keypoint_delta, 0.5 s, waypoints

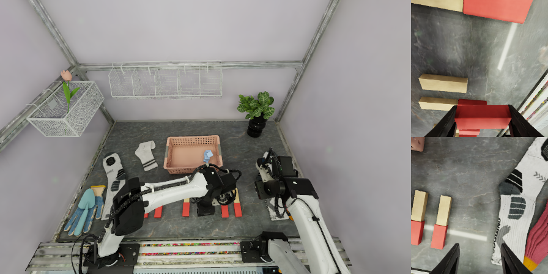R 236 657 263, -7 92 37, 98 -1 21, 50. L -16 725 206, -15 99 -4, 16 -2 -99, 58. Camera 790, 0 77 64, 100 0 0

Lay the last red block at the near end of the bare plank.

R499500499504500501495501500 L499507478483500540507500459
